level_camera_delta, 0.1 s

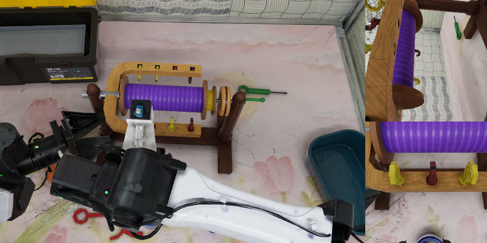R -43 590 215, 3 76 64, 100 0 -4, 27. L -142 675 298, 89 7 46, -1 99 -12, 87. Camera 843, 4 90 43, 100 -4 0

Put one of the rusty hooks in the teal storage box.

R500500500500500500499 L509471498517507498501
